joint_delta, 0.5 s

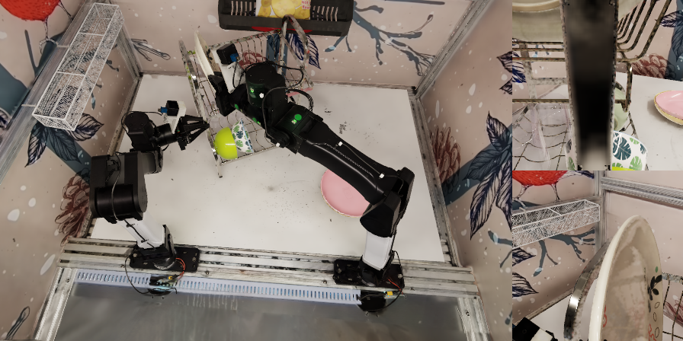R joints 57 108 114 -14 9 0, 343 160 418, 66 73 -15, 74 -67 -1, 7. L joints 12 93 36 60 77 -3, 358 215 215, 43 -90 0, -90 -43 1, 18. Camera -176 32 951, 47 2 -88, 7 -100 1

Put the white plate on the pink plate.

R514391423598524473493 L500500497499501503482
